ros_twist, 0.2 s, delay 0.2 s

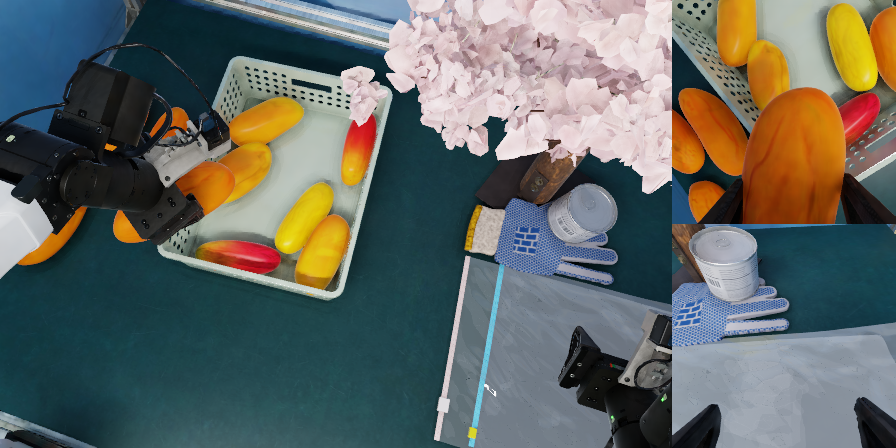R 371 -309 59, 81 1 -59, 1 -100 -1, 92. L 362 279 159, 37 -7 -93, -56 -81 -16, 66. Camera 161 6 762, 35 11 -93, 31 -95 0

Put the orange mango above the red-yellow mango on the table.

right_twist: {linear: {x: 0.000, y: 0.000, z: 0.000}, angular: {x: 0.00, y: 0.00, z: 0.00}}
right_gripper: {position: 0.092}
left_twist: {linear: {x: -0.087, y: 0.087, z: -0.004}, angular: {x: 0.00, y: -0.02, z: 0.27}}
left_gripper: {position: 0.025}
